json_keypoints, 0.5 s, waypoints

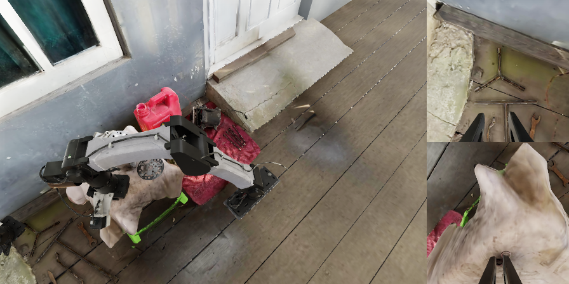R 249 52 323, 0 -1 -100, 71 71 0, 10. L 448 408 181, 45 17 -88, 35 -94 -1, 29. Camera -120 -17 1014, 39 -34 -85, -66 -75 -1
{"right": {"points": [248.7, 52.2, 442.6, 238.3, 41.0, 322.6, 259.2, 62.0, 322.5]}, "left": {"points": [394.6, 387.2, 285.8, 457.0, 384.8, 180.4, 440.0, 430.9, 180.8]}}

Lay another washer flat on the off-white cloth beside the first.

{"right": {"points": [243.5, 45.2, 460.4, 230.1, 31.9, 339.8, 261.6, 63.5, 341.0]}, "left": {"points": [394.5, 387.4, 285.8, 457.1, 384.6, 180.4, 439.8, 431.6, 180.7]}}
